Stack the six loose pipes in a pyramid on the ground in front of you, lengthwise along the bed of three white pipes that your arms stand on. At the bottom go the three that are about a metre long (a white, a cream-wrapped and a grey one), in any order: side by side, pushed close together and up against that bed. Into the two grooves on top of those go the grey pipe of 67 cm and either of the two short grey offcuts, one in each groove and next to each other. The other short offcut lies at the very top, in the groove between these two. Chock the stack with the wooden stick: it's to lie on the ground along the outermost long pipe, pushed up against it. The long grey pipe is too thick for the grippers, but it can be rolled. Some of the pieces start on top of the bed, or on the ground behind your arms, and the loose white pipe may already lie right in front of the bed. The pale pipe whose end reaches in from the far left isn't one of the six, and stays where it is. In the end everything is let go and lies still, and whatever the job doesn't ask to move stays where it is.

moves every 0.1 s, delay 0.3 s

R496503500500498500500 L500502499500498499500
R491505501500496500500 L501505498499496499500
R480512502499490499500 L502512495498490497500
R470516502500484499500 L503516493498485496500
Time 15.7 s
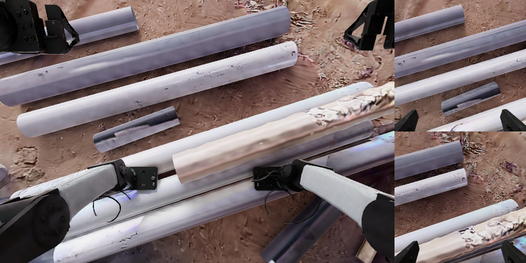C580 R578573310501588547600500498095 L430575309499589545600501499095

R463519502501481499500 L503517492498481496500
R462519503502479499500 L502515494499478496500
R468513504503482499500 L500512497501480497500
R467514505503482499500 L499513497500479497500
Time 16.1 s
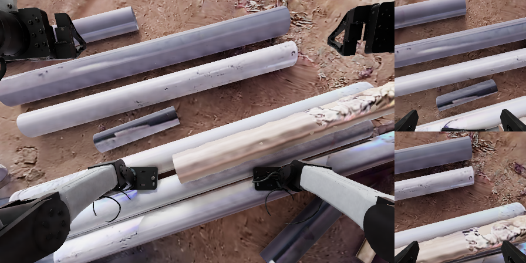C580 R572578311496589544600500508095 L431580307499592540600498507095

R464515506502481500500 L499515496500478496500
R467514504502482500500 L499512496501480497500
R466515504502481500500 L499514495500480497500
R464518505501480500500 L500514495500479497500
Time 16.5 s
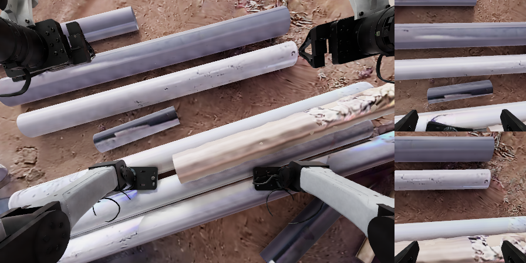C580 R561585312489590542596499527095 L433586304496594535597494526095

R466516504501482500500 L500513496500481497500
R465518505500481501500 L500514496500480497500
R464521506500480500500 L500515495500478497500
R466520505500482500500 L500514495500480497500
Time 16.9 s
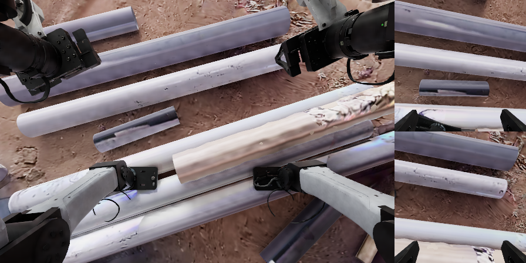C580 R551591313483590540590498544095 L434592301494595530590492543095

R464521504499480500500 L500515494500479497500
R462521504500480501500 L500516494499479497500
R465519503500481501500 L500514495499481497500
R464521502499480501500 L500515494499480497500
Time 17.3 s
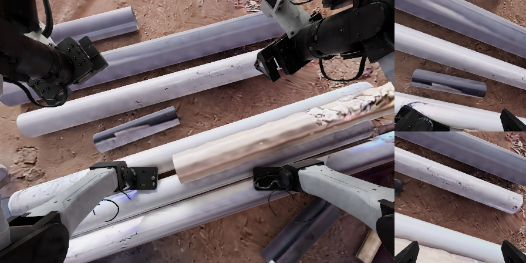C580 R541597315477591536580497560095 L435598299493597525580490559095

R462521503499479501500 L500517494499479497500
R465520502499481501500 L501516494499481498500
R463522501499480500500 L501516493499480497500
R462522501499479500500 L501516493499479497500
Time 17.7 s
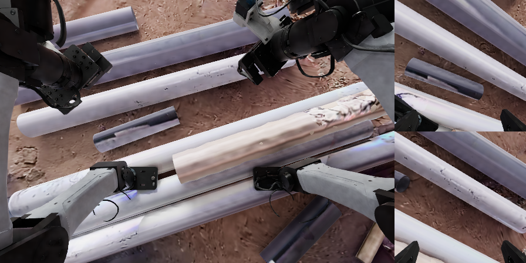C580 R530603317471591530568497573095 L436604297494598520568489573095

R465520501499480501500 L500515493498481497500
R463520501498480501500 L501517493498480497500
R461517503499479501500 L502518493498479496500
R463513503500480502500 L503518492497481496500
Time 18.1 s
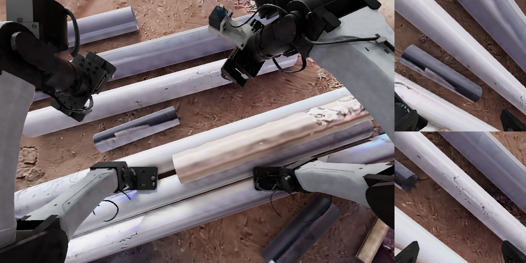C580 R520610318468592523553497585095 L437610295494599515553490584095

R461513503500479502500 L504517492498481496500
R460514502500478502500 L504518492498480495500
R462512502500480502500 L504518492497481495500
R461515501499479502500 L505518491497481495500
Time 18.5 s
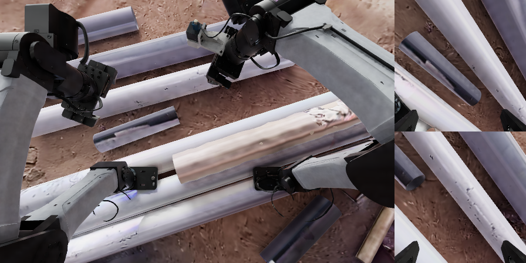C580 R510618319466593515536499593095 L437615292495599511536492593095

R461517500499478502500 L505518492497480495500
R464514501499480502500 L505518491497481495500
R463517499498479501500 L505518491496480495500
R463517498498478501500 L505519491496479495500
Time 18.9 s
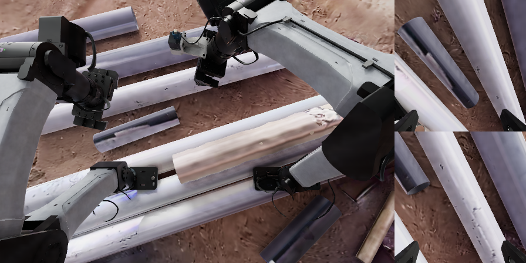C580 R499624321464593508518499598095 L439621290498600507519494598095

R466516497497480501500 L504518491496481495500
R471517493496481500500 L504519490496481495500
R476514491495483500500 L503518491496482495500
R479512491495485500500 L504517491496483495500
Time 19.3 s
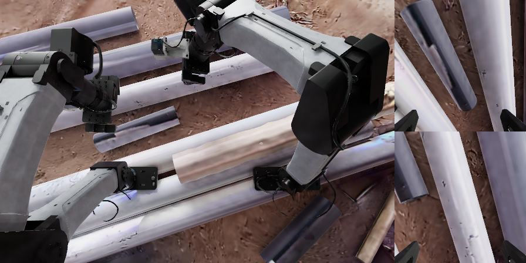C580 R488630324463593503499497600095 L440627288501600503501497600095

R482510490495487499500 L503513493496485496500
R487509489495489499500 L503512493496487496500
R491508489495491499500 L503512492496488496500
R494507488495493499500 L503513491495489496500
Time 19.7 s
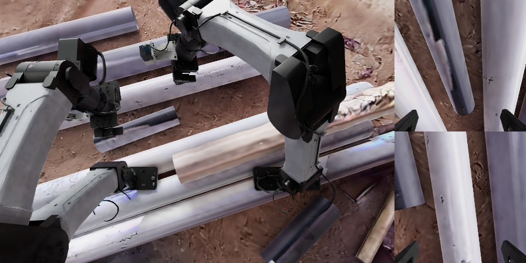C580 R480634326463593498485497599095 L441632286505600501485500599095

R495506489495494499500 L503512491495489497500
R494505489494494499500 L502510492496490497500
R495505490494495499500 L502509491496491497500
R497505489494496499500 L502509491496491497500
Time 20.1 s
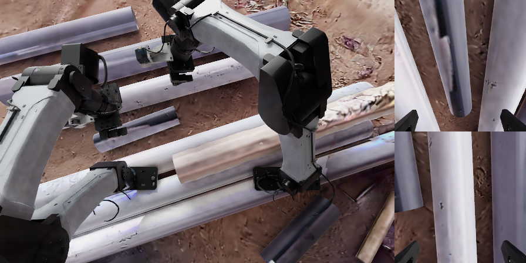C580 R477636326464593495479497598095 L442635286508600500475502597095

R499505488494497499500 L502507492496493498500
R499504488495497499500 L502505492496495499500
R499504488495497499500 L501503493496497499500
R499504489495497499500 L501503492496498499500
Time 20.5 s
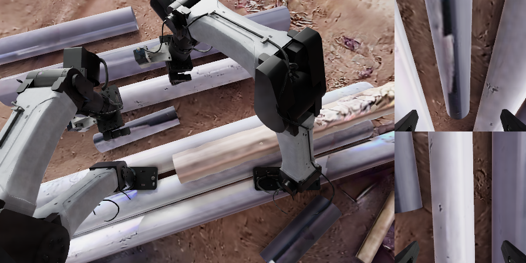C580 R476636326464593494477497597095 L443637285510599500468503595095

R499504489495498499500 L501503492496499499500
R499504489495498499500 L501503492496499499500
R499504489495498499500 L501503492496499499500
R499503489495498499500 L501503492496499499500
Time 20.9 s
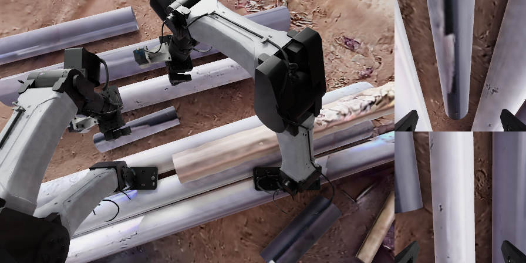C580 R476636326464593494476497597095 L443638285511599500466503594095

R499504489495498499500 L501503492496499499500
R500503490495498499500 L501502492496499499500
R500503492495498500500 L501502492496499499500
R500503492496498500500 L500501493497499500500
R500503493496498500500 L500501493
R500503494496499500500 L500501494
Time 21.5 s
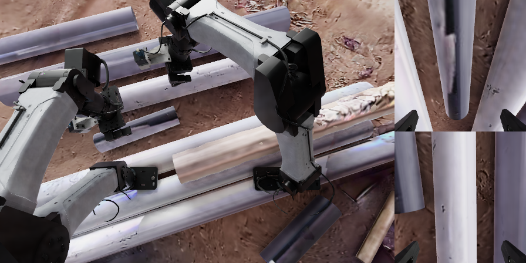C580 R476637325464593493476498597095 L443638285511599500466504594095

R500504494496499499500 L500501494
R500503494496499499500 L500501494
R500504494496499499500 L500501494
R500503494497499500500 L500501494
R500502494497499500500 L500500495
R500503494497499500500 L500500495
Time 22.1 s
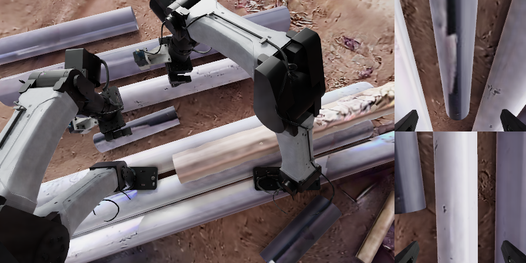C580 R476637325464593492475499597095 L443638285511599499466505594095

R500503494497499500500 L500500495
R500503494497499500500 L500500496
R500503494497499500500 L500500496
R500503494497499500500 L500500496
R500503495497499500500 L500500496
R500503495497499499500 L500500496
R501503496 L500500496
R501503496 L500500497
R501502498
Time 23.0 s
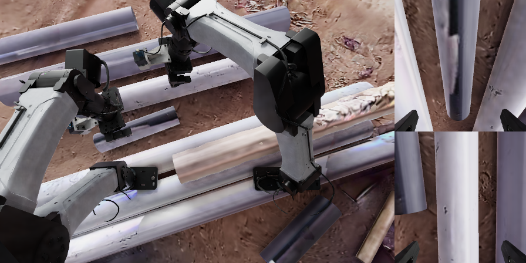C580 R475637324463593491475499597095 L443638284511599498465505594095

R500500498
hold
hold
L500509500
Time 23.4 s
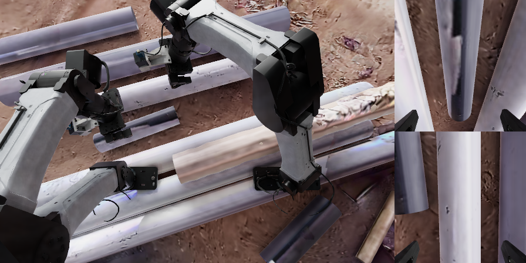C580 R476637324464593490475501597095 L443638283511599497465507593095

L501518501
L503531502
L504539507
L503533510503500500500
L503532514505499500500
L503532516507499500500
